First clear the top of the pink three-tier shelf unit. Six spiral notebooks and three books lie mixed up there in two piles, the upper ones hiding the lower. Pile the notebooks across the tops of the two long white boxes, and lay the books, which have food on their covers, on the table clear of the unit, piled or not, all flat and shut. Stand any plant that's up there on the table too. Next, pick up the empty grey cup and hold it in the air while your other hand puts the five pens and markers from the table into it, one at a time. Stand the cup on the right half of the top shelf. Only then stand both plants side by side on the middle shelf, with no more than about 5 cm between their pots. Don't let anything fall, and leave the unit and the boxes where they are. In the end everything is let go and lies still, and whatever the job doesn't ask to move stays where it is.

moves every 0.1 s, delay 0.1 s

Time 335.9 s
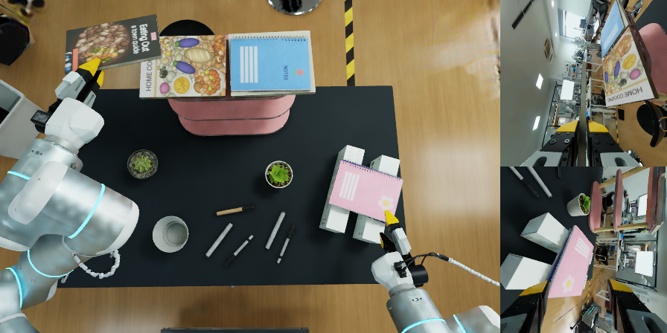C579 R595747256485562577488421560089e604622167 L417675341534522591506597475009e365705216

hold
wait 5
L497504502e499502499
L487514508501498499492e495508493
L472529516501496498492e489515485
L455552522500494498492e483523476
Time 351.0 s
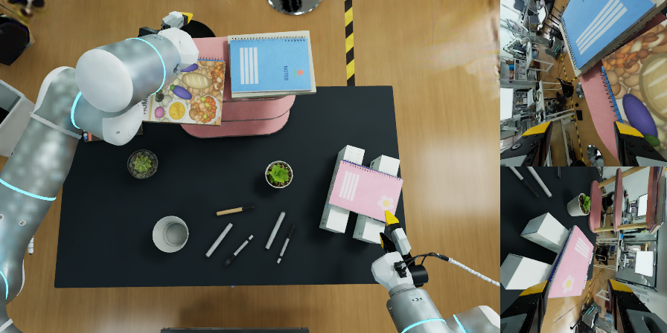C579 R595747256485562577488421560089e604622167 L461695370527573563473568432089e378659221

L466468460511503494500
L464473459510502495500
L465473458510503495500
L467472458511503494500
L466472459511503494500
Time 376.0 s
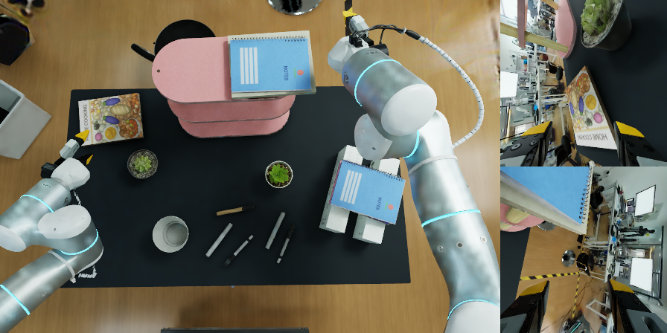C579 R562704377483565574485424564090e595651210 L367778322526562574479579442090e337687178

R502500500
R502500500
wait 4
R489491508500499499500e493500507
R456472527500496497500e470498525
R412454546499494496500e440498545
R378457550497492497500e418505555
R373478540494493500500e411515552
R397503526492496502500e421520540
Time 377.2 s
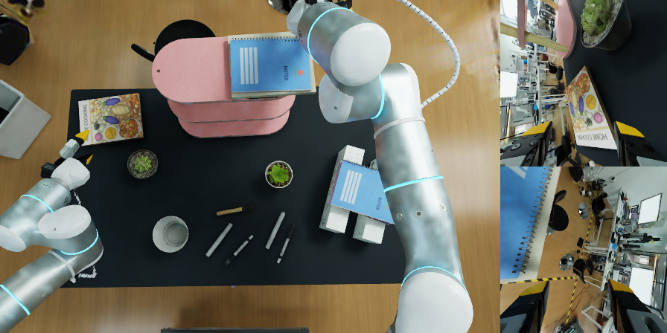C579 R530691392482570569476429566090e576651223 L367778322526562574479579442090e337687178

R435511514494498502500e446517524
R473507506497500501500e476509510
R496500503
R502497502
hold
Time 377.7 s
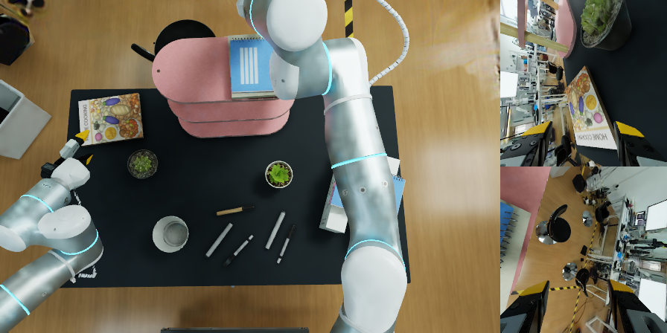C579 R508693397479574563476433570090e556657233 L367778322526562574479579442090e337687178

R498501499
R498501499
R498501499
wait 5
R500502500
R500504500
R501505499
R501506499
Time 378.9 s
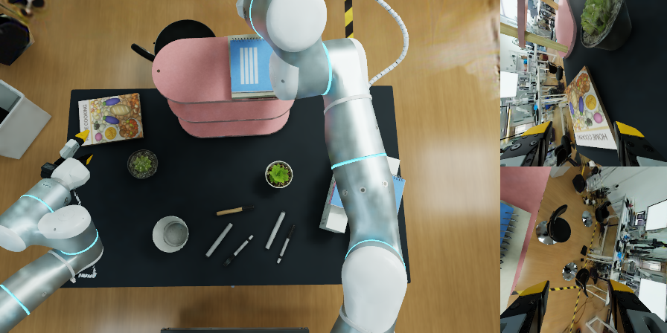C579 R508693397479574563476433570090e556657233 L367778322526562574479579442090e337687178

R500506499
R501505499
R501505499
R502505499
R502505499
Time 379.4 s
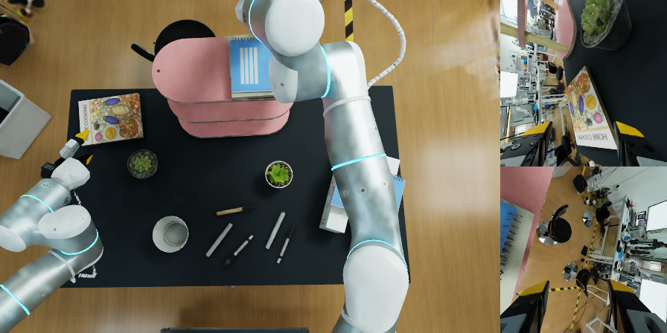C579 R507696396479575563476433571090e557657233 L367778322526562574479579442090e337687178

R502505499
R502505499
R502505499
R502505499
R502505499
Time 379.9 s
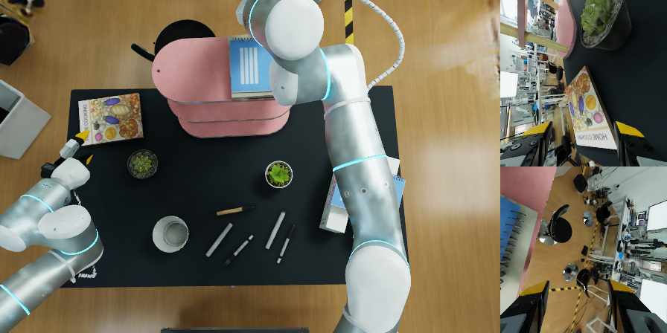C579 R507698396479575563476433571090e558658233 L367778322526562574479579442090e337687178

R502505499
R502503499
R502503498
R502503497
R502504497
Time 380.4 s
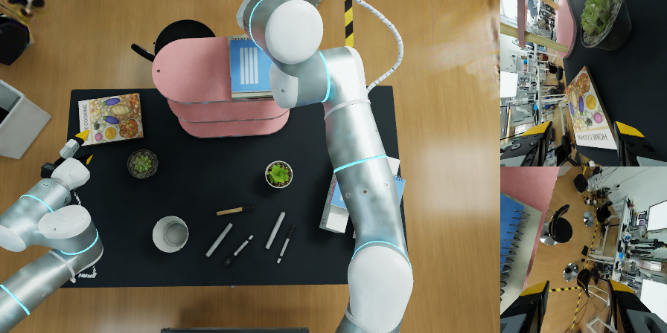C579 R508700395479575563476433571090e559658233 L367778322526562574479579442090e337687178

R502504497
R502504497
R502502498
R502502497
R502502497
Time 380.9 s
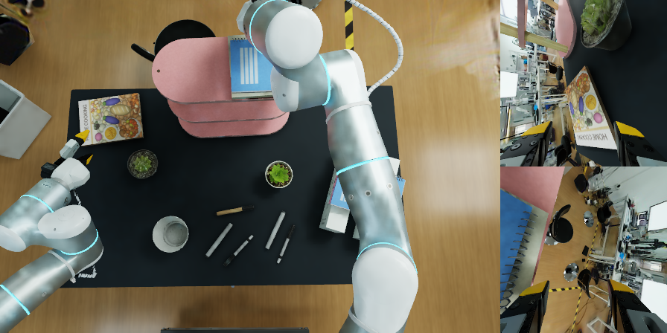C579 R508701393479575563476433571090e561657232 L367778322526562574479579442090e337687178

R502502496
R502502496
R502501497
R502502497
R502502496
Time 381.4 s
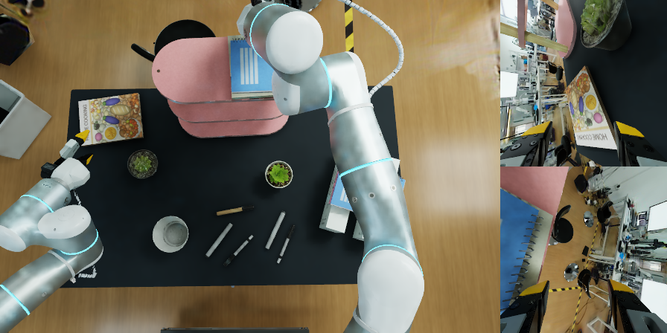C579 R508702392479574563476433570090e563657231 L367778322526562574479579442090e337687178

R501503495
R501503495
R501503495
R501503494
R501504494
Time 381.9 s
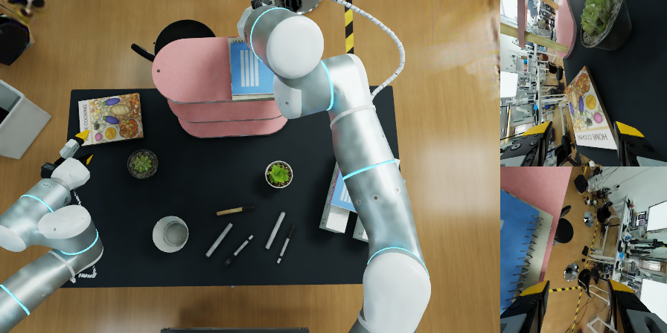C579 R508702390478574564476433570089e565656230 L367778322526562574479579442090e337687178

R501504494
R501504496
R501504496
R501504495
R501504494
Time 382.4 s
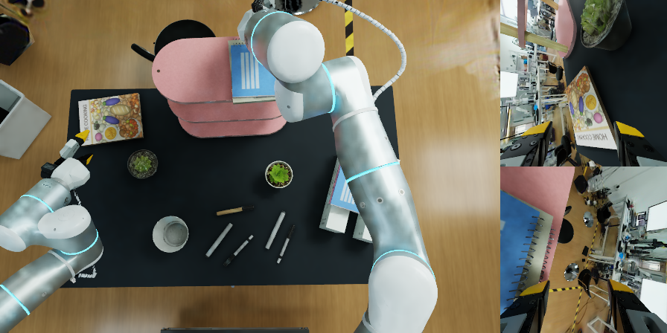C579 R508701388478574564476433570089e567654229 L367778322526562574479579442090e337687178

R501504494
R501505496
R501505496
R501505495
R501505493
